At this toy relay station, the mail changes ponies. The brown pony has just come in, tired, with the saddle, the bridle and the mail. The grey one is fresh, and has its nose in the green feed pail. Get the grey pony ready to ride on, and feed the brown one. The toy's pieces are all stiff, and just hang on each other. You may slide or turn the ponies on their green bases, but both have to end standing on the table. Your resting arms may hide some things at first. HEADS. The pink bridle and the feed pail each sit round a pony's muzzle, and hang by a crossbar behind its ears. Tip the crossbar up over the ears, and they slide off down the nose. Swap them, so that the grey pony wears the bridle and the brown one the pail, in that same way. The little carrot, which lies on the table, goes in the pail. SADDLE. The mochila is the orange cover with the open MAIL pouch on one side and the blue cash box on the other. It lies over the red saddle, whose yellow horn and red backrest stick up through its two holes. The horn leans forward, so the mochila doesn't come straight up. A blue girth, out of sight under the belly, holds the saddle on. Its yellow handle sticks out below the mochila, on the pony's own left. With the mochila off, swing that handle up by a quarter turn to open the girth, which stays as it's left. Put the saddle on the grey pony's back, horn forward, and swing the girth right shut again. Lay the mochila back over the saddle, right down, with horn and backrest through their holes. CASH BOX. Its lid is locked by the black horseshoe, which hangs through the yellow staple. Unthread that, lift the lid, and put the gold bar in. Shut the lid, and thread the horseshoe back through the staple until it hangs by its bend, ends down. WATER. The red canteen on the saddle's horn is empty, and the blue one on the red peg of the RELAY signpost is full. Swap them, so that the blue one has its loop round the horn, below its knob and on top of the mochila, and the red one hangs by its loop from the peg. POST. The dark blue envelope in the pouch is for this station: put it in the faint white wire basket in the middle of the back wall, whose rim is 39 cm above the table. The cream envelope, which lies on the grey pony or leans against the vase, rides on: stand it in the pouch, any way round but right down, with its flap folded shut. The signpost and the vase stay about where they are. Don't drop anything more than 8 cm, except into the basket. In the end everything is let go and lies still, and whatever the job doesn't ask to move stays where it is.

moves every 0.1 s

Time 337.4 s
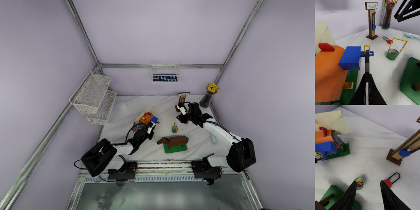C551 R548680369458572555579500561049 L497696351557533575578505438005

R509491500497506500500
R508492501497505500500
R504493500498504500500
R503495499498503500500
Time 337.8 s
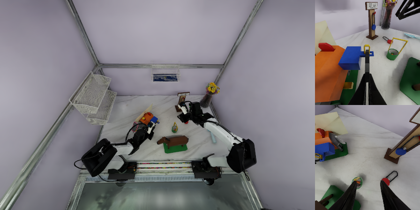C551 R550678370459572556581500559049 L497696351557533575578505438005

R502496499498502500500
R501496499
R501496499
R501497499
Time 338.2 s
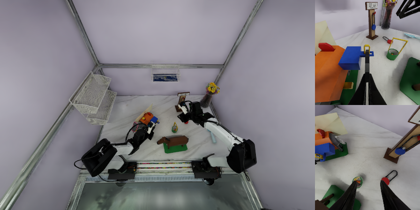C551 R550677369460572556582500558049 L497696351557533575578505438005

hold
hold
hold
hold
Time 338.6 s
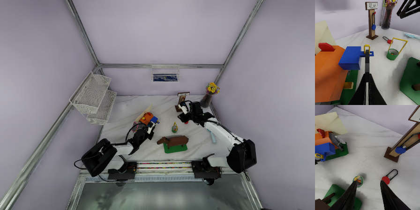C551 R550678369460573555582501557049 L497696351557533575578505438005

hold
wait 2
L501502502
L502503505500499501496
L502502506
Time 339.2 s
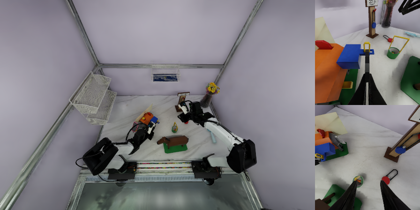C551 R550678369460573555582501557049 L497698351556536574578505438005

L502496505
L502493503
L501493502
L501493502
L501493502
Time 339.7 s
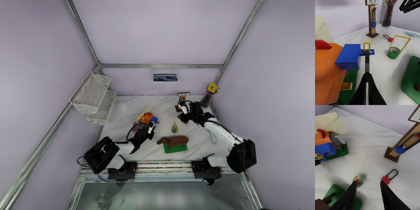C551 R550678369460573555582501557049 L497699352556536574578505438005

L501494502
L501495502
L500496501
L500498501
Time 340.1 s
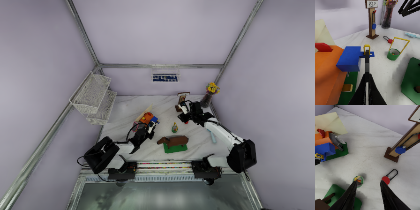C551 R550678369460573555582501557049 L498697352557534575578506438005

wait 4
L501501502
L503502504
L504503506
L505505507
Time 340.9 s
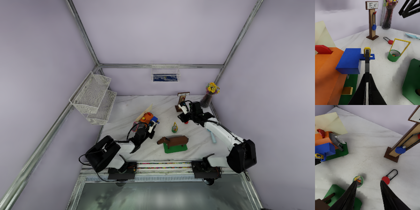C551 R550678369460573555582501557049 L498697353557534575579506438005

L503505505
L501503503
L500502501
L500503500
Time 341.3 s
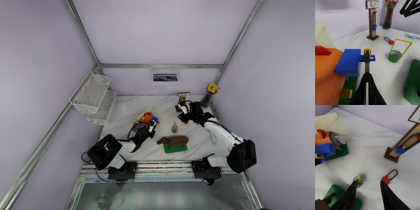C551 R550677369460573556582501557049 L499697354556533575579506439005

L500503500
L500503500
L499503500
L500503500
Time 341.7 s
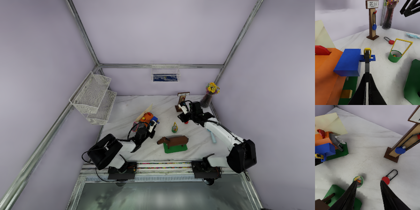C551 R550677369460573556582501557049 L499698354556534576579506439005

L500502500
hold
hold
hold
L503502503
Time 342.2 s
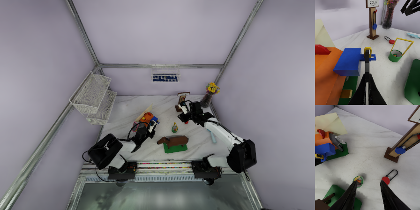C551 R550677369460573556582501557049 L499698355556534575579506439005

L506504507499500500496
L508505510
L509504510499500500496
L506499504497500501496
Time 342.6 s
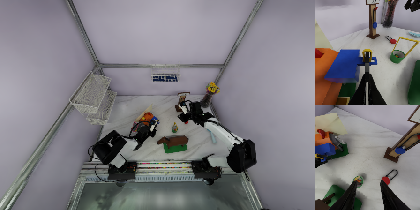C551 R550677369460573556582501557049 L501700358556535575579506439005

L504496499495500503496
L501497495489500507496
L498499492484499511496
L495504491480498515496
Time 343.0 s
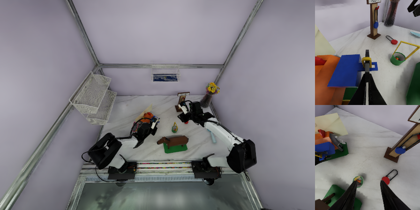C551 R550677369460573556582501557049 L502696359552543574579507440005

L494508488477499517496
L494512485474499518496
L494515482473499519496
L492514481473499519496
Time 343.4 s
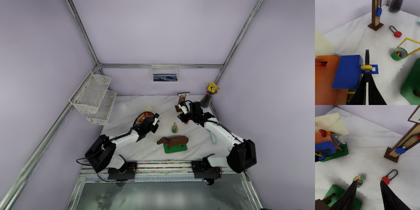C551 R550677369460573556582501557049 L502694360543563565579507440005

L492514480473499519496
L492514479473499520496
L491513478473499520496
L490512477472499520496
